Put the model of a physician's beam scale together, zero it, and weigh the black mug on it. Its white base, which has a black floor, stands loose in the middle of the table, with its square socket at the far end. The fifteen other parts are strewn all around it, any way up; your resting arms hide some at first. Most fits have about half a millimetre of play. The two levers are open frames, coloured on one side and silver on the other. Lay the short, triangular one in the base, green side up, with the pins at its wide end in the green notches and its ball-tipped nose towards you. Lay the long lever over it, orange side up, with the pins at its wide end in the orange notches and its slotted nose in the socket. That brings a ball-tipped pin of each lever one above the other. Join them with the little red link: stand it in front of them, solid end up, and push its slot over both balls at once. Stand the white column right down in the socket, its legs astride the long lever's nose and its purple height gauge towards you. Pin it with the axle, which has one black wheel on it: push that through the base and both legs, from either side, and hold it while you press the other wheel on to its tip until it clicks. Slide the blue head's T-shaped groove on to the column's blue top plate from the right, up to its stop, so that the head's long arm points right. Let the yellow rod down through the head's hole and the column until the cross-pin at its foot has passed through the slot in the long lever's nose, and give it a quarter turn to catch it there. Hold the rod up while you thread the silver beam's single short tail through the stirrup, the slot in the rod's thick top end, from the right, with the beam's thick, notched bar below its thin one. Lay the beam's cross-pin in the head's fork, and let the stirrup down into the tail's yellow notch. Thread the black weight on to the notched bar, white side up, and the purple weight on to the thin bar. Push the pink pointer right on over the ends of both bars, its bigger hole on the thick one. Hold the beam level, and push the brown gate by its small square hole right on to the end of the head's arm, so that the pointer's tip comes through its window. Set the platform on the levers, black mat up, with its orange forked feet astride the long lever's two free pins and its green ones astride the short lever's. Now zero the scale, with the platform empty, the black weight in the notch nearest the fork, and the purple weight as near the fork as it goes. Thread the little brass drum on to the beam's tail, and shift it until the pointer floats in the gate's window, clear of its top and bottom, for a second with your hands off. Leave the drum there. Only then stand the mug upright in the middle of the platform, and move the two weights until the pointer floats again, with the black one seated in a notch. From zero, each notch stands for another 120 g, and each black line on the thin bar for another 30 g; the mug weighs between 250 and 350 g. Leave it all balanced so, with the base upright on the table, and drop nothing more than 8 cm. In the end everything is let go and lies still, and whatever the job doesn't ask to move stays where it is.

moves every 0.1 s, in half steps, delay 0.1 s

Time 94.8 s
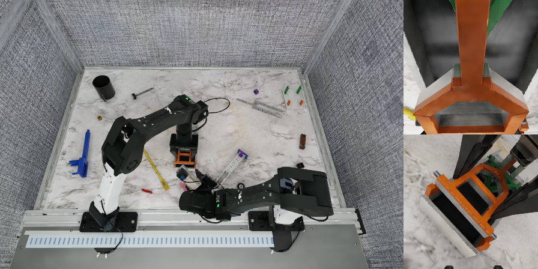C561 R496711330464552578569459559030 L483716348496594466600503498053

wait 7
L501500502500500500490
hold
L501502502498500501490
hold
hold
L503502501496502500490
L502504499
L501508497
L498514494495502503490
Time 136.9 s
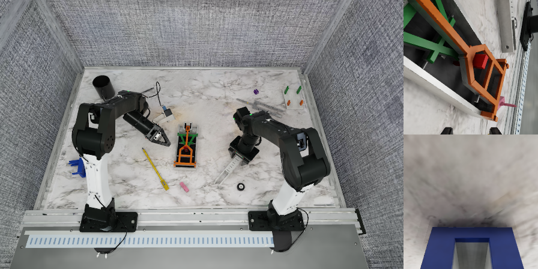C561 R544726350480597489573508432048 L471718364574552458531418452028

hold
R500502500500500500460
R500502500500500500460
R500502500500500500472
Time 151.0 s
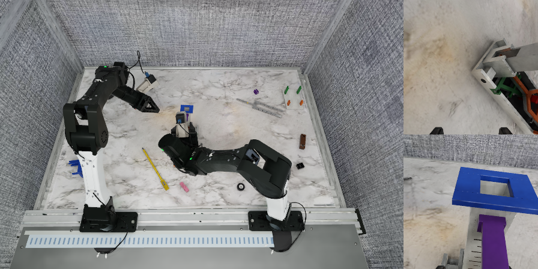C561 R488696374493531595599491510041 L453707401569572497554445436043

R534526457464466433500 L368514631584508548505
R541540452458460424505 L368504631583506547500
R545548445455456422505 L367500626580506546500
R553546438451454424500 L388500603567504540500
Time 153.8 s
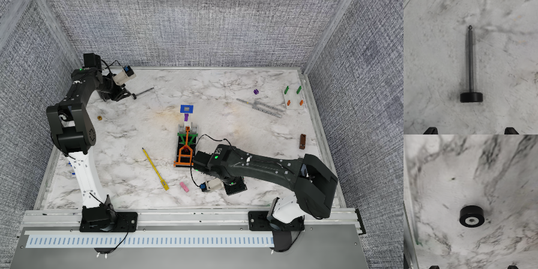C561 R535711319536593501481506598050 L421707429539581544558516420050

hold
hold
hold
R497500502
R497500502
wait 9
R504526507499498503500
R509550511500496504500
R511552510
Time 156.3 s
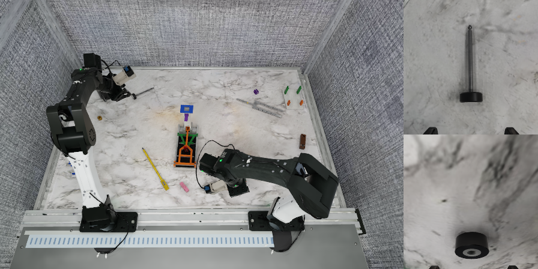C561 R539722320534594501481506598050 L421707428539581544558516420050

R509510499
R509508499
R509508499
R510516501501496497500
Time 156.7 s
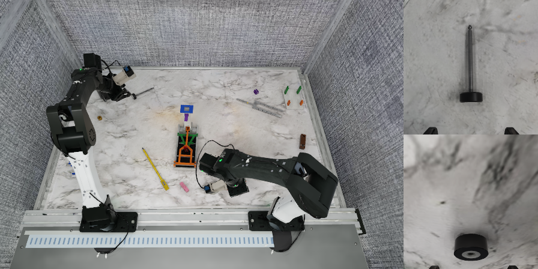C561 R539722320534594500481507598050 L421707428539581544558516420050

R510520501
R509522503
R503514505
R504514507
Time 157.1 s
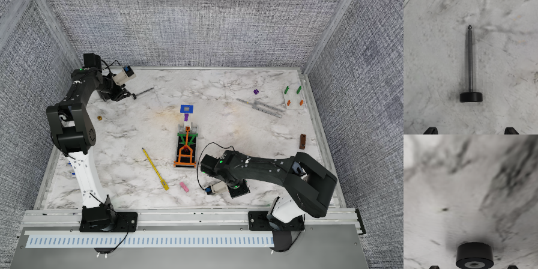C561 R540725320535594500480508598050 L421707428539581544558516420050

R508514505
R513516501
R510512501501500497500
R507508503
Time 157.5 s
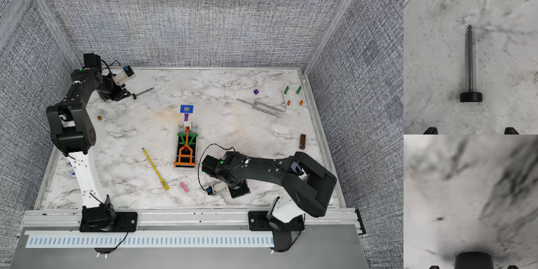C561 R541727320535594500479507598050 L421707428539581544558516420050

R502504503
R504502502
R504500502
R506500501
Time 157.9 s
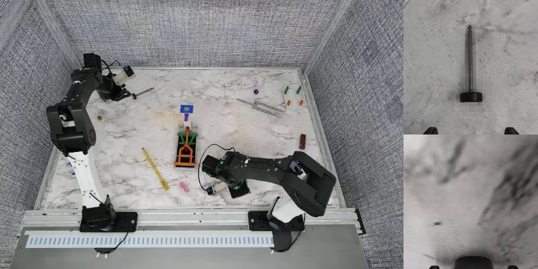C561 R541728320535594500480507598050 L421707428539581544558516420050

R504500500
R504500500
hold
hold
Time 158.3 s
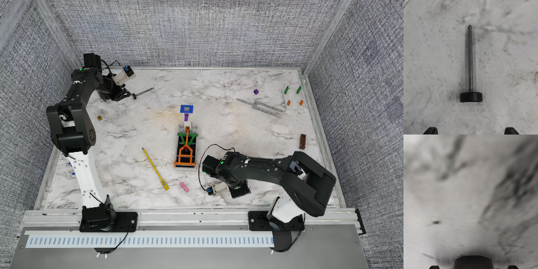C561 R542728320535594501479507598050 L421707428539581544558516420050

hold
R502500499500500500460
R500500500500500500460
R500500500500500500469
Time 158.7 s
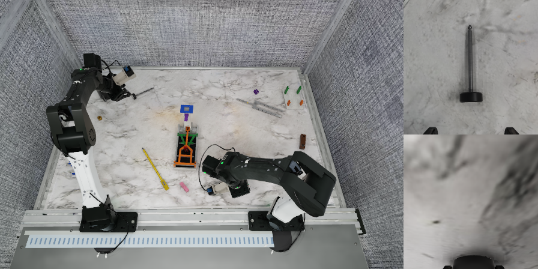C561 R542728320536593501479507598030 L421707428539581544558516420050

R500500500500500500472
R500500500500500500472
R500500500500500500472
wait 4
L509510518507500488500
L519520533515502479500
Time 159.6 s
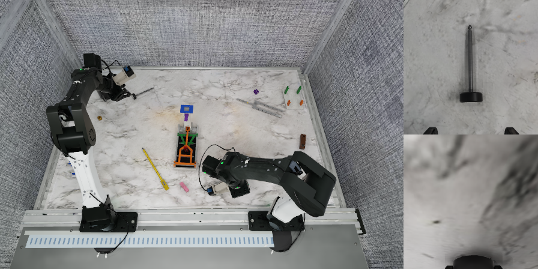C561 R542728320536593501479507598029 L421707429539581544558516420050

L523538540516502473500
L522552541514502470500
L513546535510500472500
L507532529511500476500
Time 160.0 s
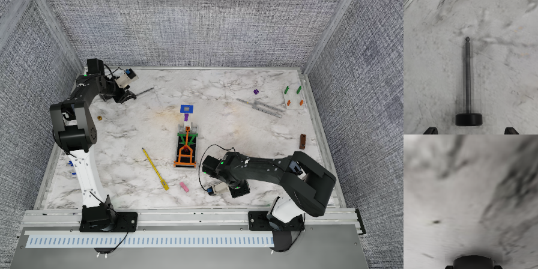C561 R542728320536593501479507598029 L424714432548574547558513419050

L498518523510498479500
L493516519508498483500
L493512514506498487500
L492510510503498491500
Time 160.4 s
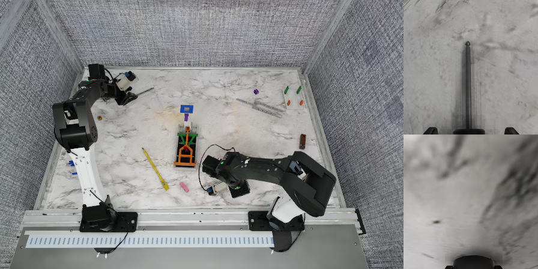C561 R542728320536593501479507598029 L425718434554569549558511420050

L494506506503498493500
L494502506501498494500
L494502506501496494500
L494502506501496494500
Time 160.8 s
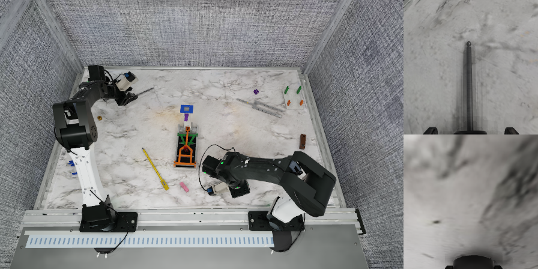C561 R542728320536593501479507598029 L425719434555568549558511420050

L493508507503498493500
L493516504503500493500
L496522500503500493500
L498522497503500493500
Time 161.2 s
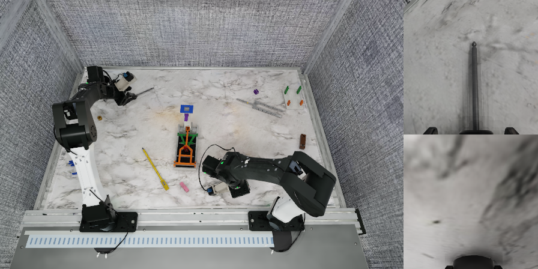C561 R542728320536593501479507598029 L423720435556565551560510420050

L499514498503500493500
L498512501
L497510502
L497516499500500496500
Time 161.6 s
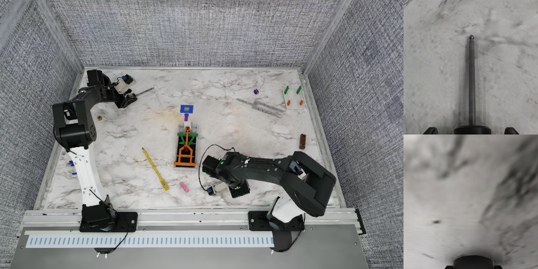C561 R542728320536593501479507598029 L423723434558563551560509421050

L497514499
L499510498
hold
hold
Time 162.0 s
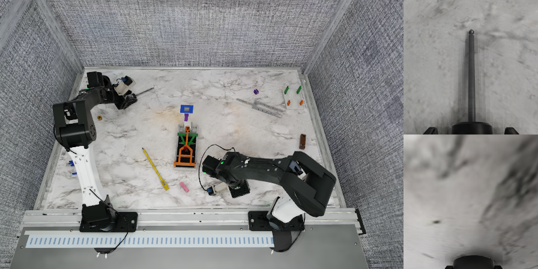C561 R542728320536593501479507598029 L423725434559563551560508421050

hold
L500500500500500500460
L500500500500500500460
L500500500500500500470
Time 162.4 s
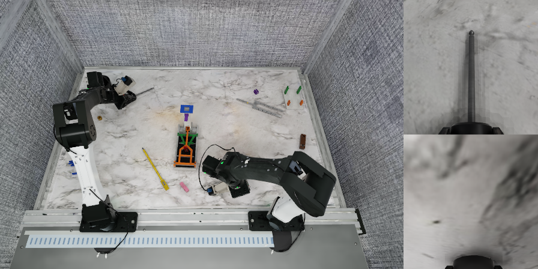C561 R542728320536593501479507598029 L423725434559562551560508421030

L500500500500500500472
L500500500500500500472
L500500500500500500472
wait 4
R494474499496496505490 L507486496496500505490
R487450499491492508490 L513474491492500510490
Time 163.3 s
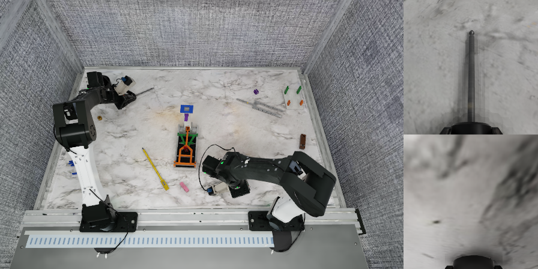C561 R542728320536593501479507598029 L423725434559562551560508421029

R463424531489496535490 L527458475489508509490
R440406562489502564490 L536442463489514509490
R428410594492506586490 L544420424491532504490
R418420605492502595490 L549400395496548498490
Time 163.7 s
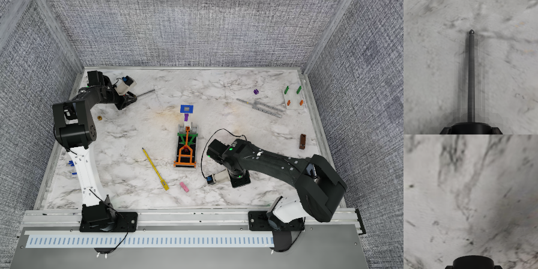C561 R538717329518598498483505598029 L425724430560566545558502419029

R411452610495498599490 L550392370505562490490
R401470616498496604490 L555394353510572482490
R399488620498496608490 L552442345508574478490
R397488628502496610490 L548488338502574477490
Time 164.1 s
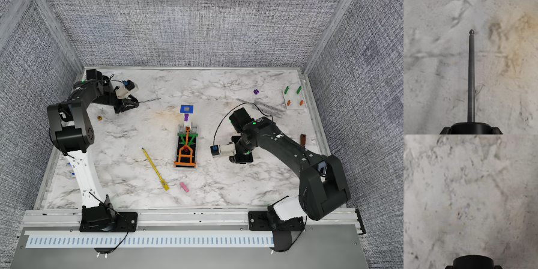C561 R533712346475597494491504600029 L433714415573563526533501406029

R395480639509500613490 L544522358500562478490
R395468647513502616490 L540538381499552479490
R402470644513502613490 L534548421496534483490
R415472641512504607490 L531550449495522489490
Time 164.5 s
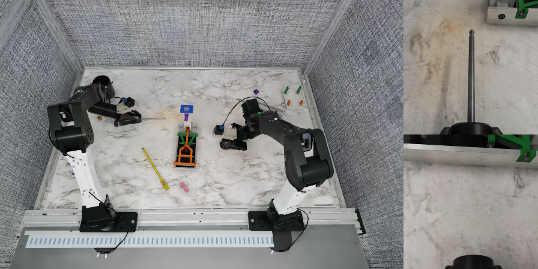C561 R525717365434575494496505600029 L439719397582557504505500400029

R430482612510504589490 L538530471496512491490
R439488587507502574490 L544512483498508494490
R449490557508500552490 L555500486498506494490
R456498538507498536490 L559496481497506495490
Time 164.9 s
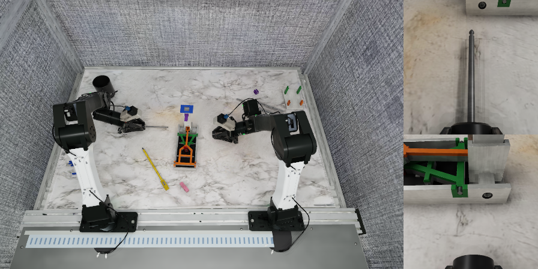C561 R518724379412547497501506600029 L443725394584554500500499400029

R454490520506496525490 L542496480496506500490
R453496509504494517490 L524496485496506505490
R461496502502494511490 L511496488497504507490
R471496500499496510490 L506496487495504508490
